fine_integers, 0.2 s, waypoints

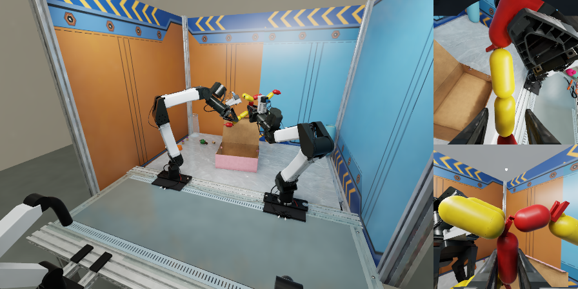R 251 -61 394, 58 70 42, 75 -66 4, 25. L 200 8 325, 12 -79 -60, -86 -38 34, 53. Camera -828 -270 634, 86 33 -39, 36 -93 0
25059,-6093,39426,-12588,-6192,-20065,2550,19967,819,32516,20297,-10869,6920,5296

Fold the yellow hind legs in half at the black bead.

25019,-6063,39463,-12540,-6154,-20115,0,20259,909,32680,20545,-10850,7059,5162
